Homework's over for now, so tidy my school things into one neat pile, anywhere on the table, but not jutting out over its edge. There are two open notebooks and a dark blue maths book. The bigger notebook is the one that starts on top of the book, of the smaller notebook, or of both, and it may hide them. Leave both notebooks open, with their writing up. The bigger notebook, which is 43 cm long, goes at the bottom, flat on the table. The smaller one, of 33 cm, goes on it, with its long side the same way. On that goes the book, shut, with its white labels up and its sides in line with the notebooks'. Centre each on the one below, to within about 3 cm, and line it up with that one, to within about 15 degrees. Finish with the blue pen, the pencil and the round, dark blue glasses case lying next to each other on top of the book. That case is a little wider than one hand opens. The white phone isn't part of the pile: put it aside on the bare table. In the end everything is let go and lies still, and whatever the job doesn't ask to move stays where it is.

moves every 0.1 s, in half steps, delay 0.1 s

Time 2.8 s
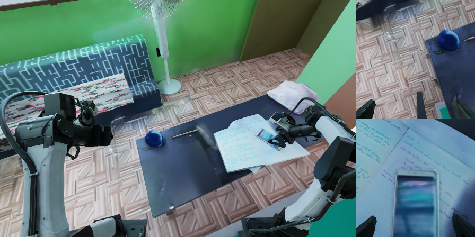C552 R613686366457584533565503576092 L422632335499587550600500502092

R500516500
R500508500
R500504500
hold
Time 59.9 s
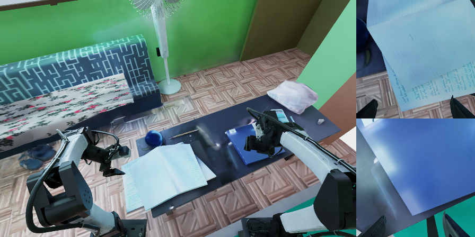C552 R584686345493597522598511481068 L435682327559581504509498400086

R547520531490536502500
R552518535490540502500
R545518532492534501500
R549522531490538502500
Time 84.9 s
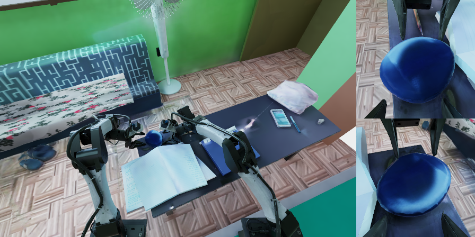C552 R470703375418557489488503599064 L448700372583554514518499402064

R485512492500500498500 L519508491
R484510486 L516506487495500497500
R486510486 L512506486
R483508482500496498500 L514502486497502494500
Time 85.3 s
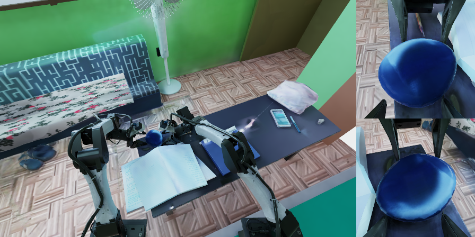C552 R469703375418557489488503599064 L449700372583554514518499402064

R483506478500496500500 L514500486499502494500
R480502475500494502500 L518498487499504492500
R480504475500494500500 L518498487499502492500
R484506474498494500500 L517498489499502494500
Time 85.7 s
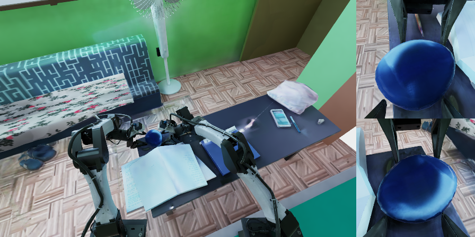C552 R469703375418556489488502599064 L450700372583554514518498402064

R484504474498494500500 L516498487499502494500
R484506474498494500500 L516498487499502494500
R484506474498494500500 L516498487499502494500
R484506474498494500500 L516498487499502494500
R484506474498494500500 L514498488499504494500
R484506474498494500500 L514498488
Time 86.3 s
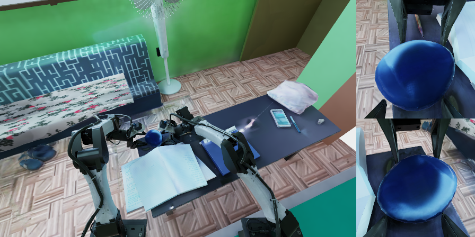C552 R469703375418556489488502599064 L450700372583553514518498402064

R484506476498494500500 L515498490
R486504476498494500500 L515498492
R484504476498494500500 L515498492
R480476477498494500500 L517472495
R476446477498494500500 L522444497
R476424477 L520424499
R476406489505496507500 L518406511510504498500
R489396492510496511500 L532392513516506498500
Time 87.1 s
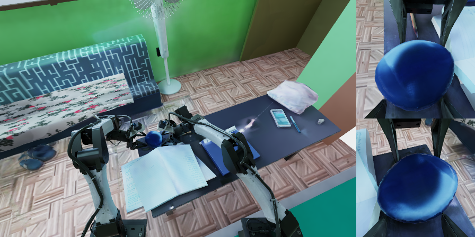C552 R469702372421559486488508599064 L450699369584553511518492402064

R504388489510498511500 L546388511518506497500
R533392481510502511500 L573408503516510496500
R557394477510504513500 L592430496512512496500
R539404480510500515500 L574452495507508495500
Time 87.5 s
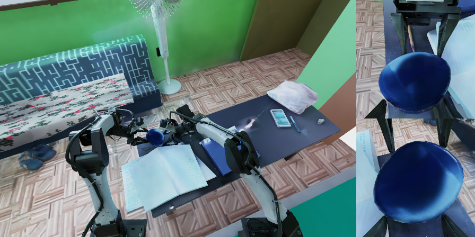C552 R474698371422561488492508599064 L456688369584554510515496401064

R539412478509498517500 L573468487503506493500
R544420473511498517500 L576476480501506494500
R537418474509496517500 L568476481499506496500
R539412476509496517500 L572470483501508496500
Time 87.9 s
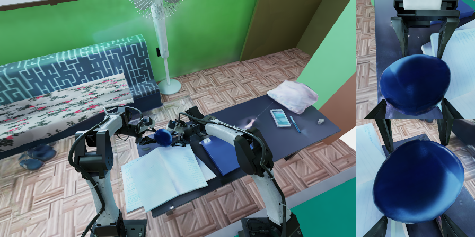C552 R483698369422562492496508600064 L465687368584553508511497401064

R545412477513496520500 L576470480501508496500
R535414478511496519500 L566474482502506498500
R539414478513496520500 L572474481502506498500
R545414477513496520500 L576476478500508498500
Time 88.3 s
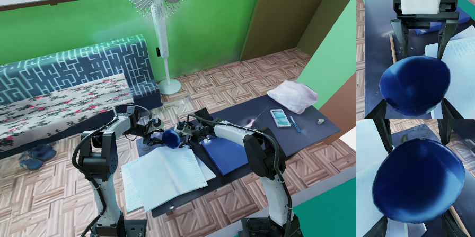C552 R494697366422563495501509600064 L477686366585552504506498400064

R535416478511494519500 L566480480500508498500
R537416480513494520500 L568480480500506500500
R545418477515494522500 L575482474500508500500
R535418480513494520500 L565482478500506500500
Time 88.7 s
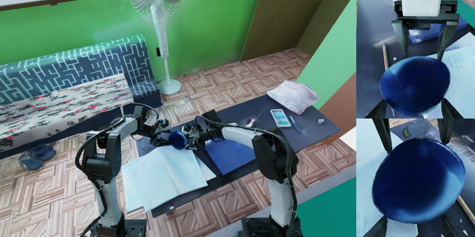C552 R504697363423563498506510599064 L486685364586552501502497400064

R538418482515494522500 L567482478500506502500
R543420479515494522500 L573484475500508502500
R536422482515492520500 L563486476501508504500
R538422484515494520500 L567486478503508504500
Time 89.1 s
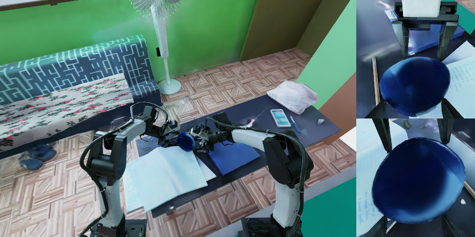C552 R514696360423563501509510599064 L497685361586551497499496400064

R548422485517496522500 L575486476503508504500
R539420488519494521500 L566486480504508501500
R541424490519494521500 L570488479503508504500
R549424488519496521500 L576490480503508504500
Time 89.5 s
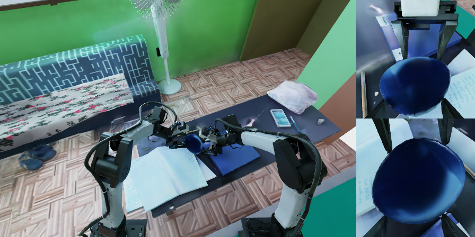C552 R523696356422563503512511599064 L506684358586551494495496400064

R541426492519496519500 L568490483505508503500
R547428493519498519500 L575490485502508502500
R555432492519498517500 L582496481502508502500
R545434493517498518500 L572498483500508502500
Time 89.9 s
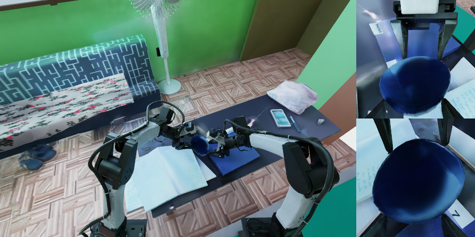C552 R532694353422562505515510598064 L515683356585552492492497400064

R547438493519498517500 L576502482500508502500
R555440490519500517500 L582504481498510502500
R545442491519500515500 L572506481498508502500
R547442493521500515500 L576506480501508504500
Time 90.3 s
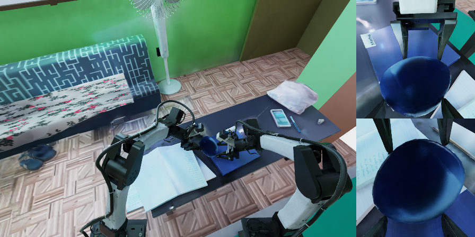C552 R542694350422561508518511598064 L525682354585552488488498401064

R555442492521500515500 L584506479500510502500
R546442495521498515500 L574508481500508502500
R548444495521500517500 L576508480501508504500
R553444492521500517500 L583508477501510504500
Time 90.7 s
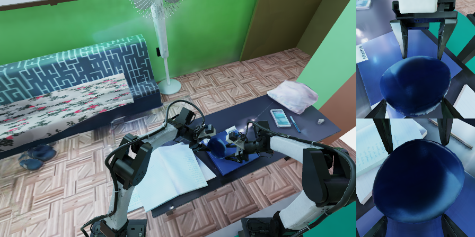C552 R551693348422562511522511597064 L535682352584552485484498401064

R542446494521500517500 L574508479501508504500
R544448495523500517500 L575512476501508504500
R547450493523502517500 L577512474500508502500
R540448496523500517500 L569512475500508502500
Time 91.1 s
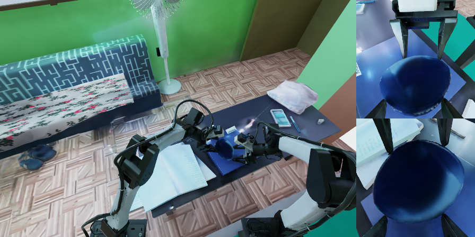C552 R561693345423562513525511596064 L544682350584552482480498402064

R524464500525498516500 L556526479501506504500
R515474506525498516500 L546536483501506504500
R510482502521498517500 L544542481500506502500
R503488504517498516500 L536538482
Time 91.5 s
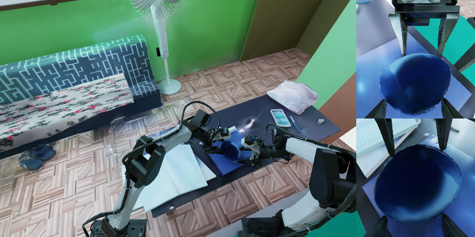C552 R567694344423562516527508596064 L549684349583552480479497402064

R499496504512500514500 L530528485
R504512499505502507500 L511520504
R504518497 L501528518503494504500
R502518498 L498530516501494504500
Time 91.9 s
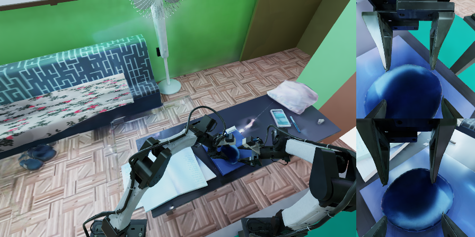C552 R565693345419555519524503597064 L555688344582552476473498404064

R502520498 L500536514501494506500
R503526495494504499500 L502542512499494506500
R505528493491504497500 L500544510499494508500
R507526493491504495500 L498542510497492509500
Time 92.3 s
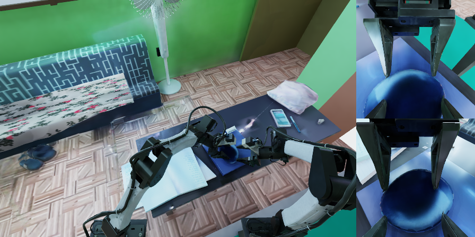C552 R564693347417551521524500597064 L557688344584550477473500404064

R507526491491504493500 L497542509498492510500
R509526491491504493500 L497542509498492510500
R509526491491504493500 L497542509498492510500
R509526491491504493500 L497542509498492510500
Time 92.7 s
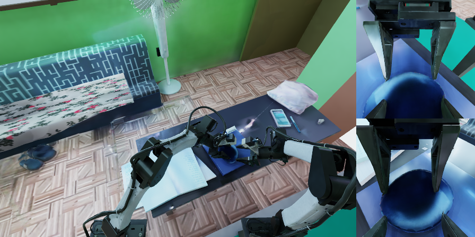C552 R563693347416551521524500597064 L557688344584549477473500404064

R509526491491504493500 L495544509498492512500
R509526491491504493500 L493542509498492512500
R511526490491504493500 L493542509498492512500
R511526490491504491500 L493542509498492512500
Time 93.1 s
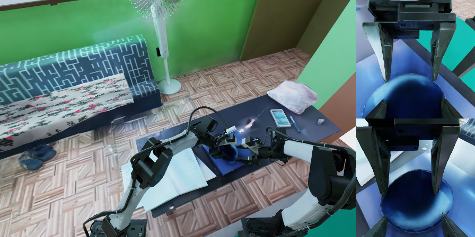C552 R563693347416550521524500597064 L558688344584549477473500404064

R511526490491504491500 L493542509498494512500
R511526490491504491500 L493540509498494510500
R511526490491504493500 L495538509500494510500
R509526491491504491500 L493540507498494510500
R509526491491504491500 L493538507498494510500
R501520494490504489500 L498528502498492512500
R492512499490504487500 L504518499498488514500
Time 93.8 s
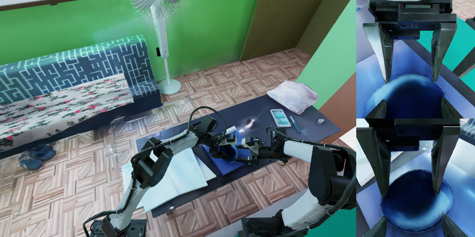C552 R563693347416550521525500597064 L558689344584549477473500404064

R490506500490506485500 L506508499500488514500
R494498501491506483500 L503500495500488514500
R509490495492506487500 L488488500500490512500
R521478493495504491500 L474478502500490510500
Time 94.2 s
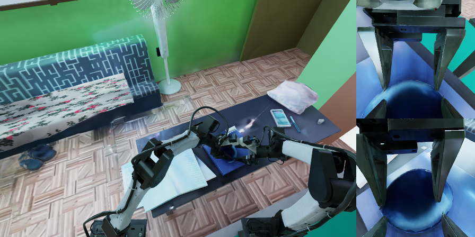C552 R562693347419554521526502597064 L559689344583551479476500403064

R527452494497502494500 L470452505499492508500
R531430503505502493500 L471428508501494506500
R533408515517502493500 L474404516506494501500
R538396525523504492500 L480382527511494494500
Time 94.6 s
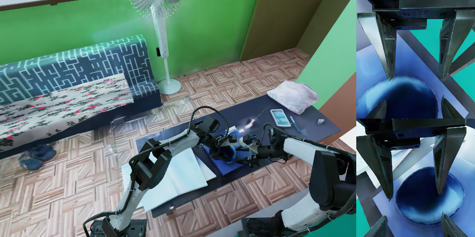C552 R561691342419557513525513596064 L556688342580556477477493403064

R534420523521504495500 L486384528517496489500
R528448522519504495500 L495388531520496485500
R523468517516504496500 L497392531522498483500
R522472515514504496500 L496394529519498481500
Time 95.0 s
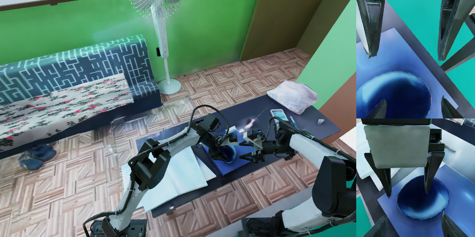C552 R563681344419557515525509597064 L554687341576560476479487403064

R522472515514504496500 L496392529519498481500
R522472515514504496500 L496394529519498481500
R518476511512504496500 L498402527520498483500
R509482507508502497500 L498426516514500486500
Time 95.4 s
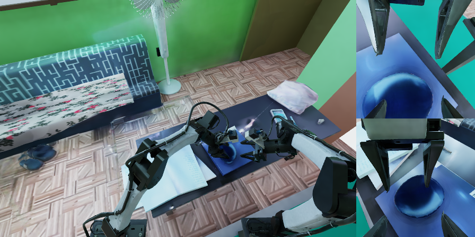C552 R565679345420557518526505596064 L554681343578559479480492402064

R505494503 L501464504507502493500
L502496498
L501510496
L501510496
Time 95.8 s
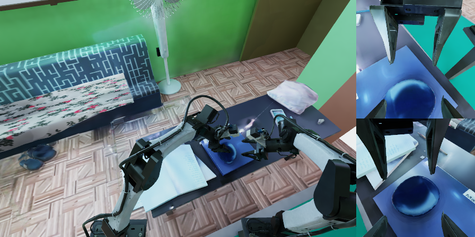C552 R566677346421557520526503596064 L554672345581556483480499402064

L501510496
L502510498
L500510498
L500510498
L500510500
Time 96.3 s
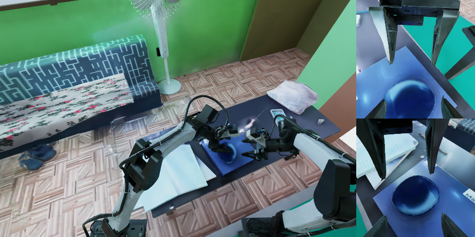C552 R566677346421558520526503596064 L554672345581555482479498402064

L500510500
L500510500
L500512500
L500512500
L500512500
L500510500
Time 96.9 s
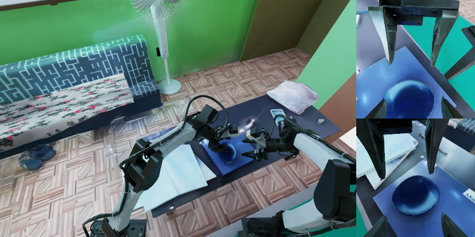C552 R566677346421558520526503596064 L554672344581555482479498402064

L500508500
hold
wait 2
R526502514498510498495 L485506510500494502500
R553506530495520497495 L469510521501490504500
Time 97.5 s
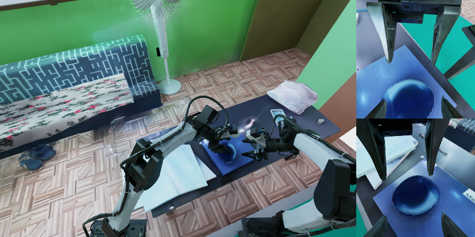C552 R567677346421558521527502596063 L554673345581556482479498402064

R573512539493528495500 L454516529499486506500
R550518525489520496500 L459512524499488506500
R551520527487522496500 L459500524503486504495
R558518534489524496500 L459496524503486506495
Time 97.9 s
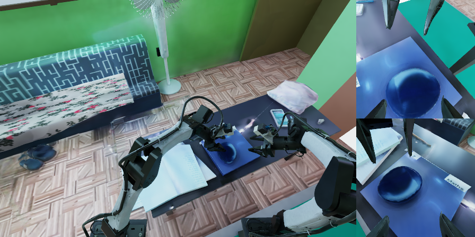C552 R576677351425559529537502593060 L550677348581557484483495401064

R575520541487530496500 L447498526503482508500
R551520529490522498500 L459484522505486505500
R551520529489524496494 L457482523505484505500
R558520534487526496494 L455476525507484503500
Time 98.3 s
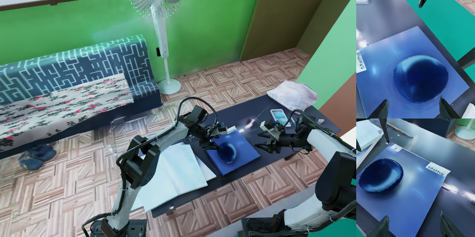C552 R586678356431562536549503587060 L544681352580559488489494401059

R575522541485532496500 L448480528505482505500
R555522528488524498500 L459476524505484503500
R553522526488524498500 L459476524507484505500
R560522533488526498500 L457478523505484505500
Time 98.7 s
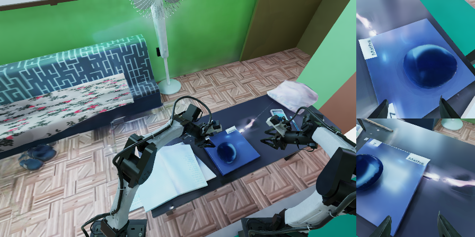C552 R597680362439566544561504579054 L538683357579561493495494400059

R577522541487532496500 L448478528507482505500
R555524526488524498500 L457476523507484503500
R553524526488524498493 L457478523507484505495
R562522533490528498493 L455478523505484505495
